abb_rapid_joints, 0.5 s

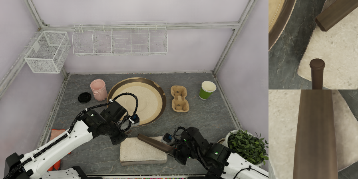R joints 46 42 24 -33 -11 -13, 134 -119 101, 29 58 -76, 89 -45 -1, 31. L joints -44 70 62 -59 7 19, 182 97 177, 18 -35 -92, -90 -43 -1, 9. Camera -115 37 877, 63 1 -78, -1 -100 -2
T_ROB_R: MoveAbsJ [46.0,41.7,24.4,-33.5,-10.8,-13.5], vmax, fine, tool0;
T_ROB_R: g_MoveTo 30.9;
T_ROB_L: MoveAbsJ [-44.4,69.9,61.5,-58.9,7.2,18.8], vmax, fine, tool0;
T_ROB_L: g_MoveTo 8.5;

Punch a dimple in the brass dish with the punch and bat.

T_ROB_R: MoveAbsJ [45.5,44.3,21.6,-27.2,-12.5,-14.9], vmax, fine, tool0;
T_ROB_R: g_MoveTo 0.0;
T_ROB_L: MoveAbsJ [-58.3,77.9,65.7,-64.9,0.1,6.5], vmax, fine, tool0;
T_ROB_L: g_MoveTo 0.0;
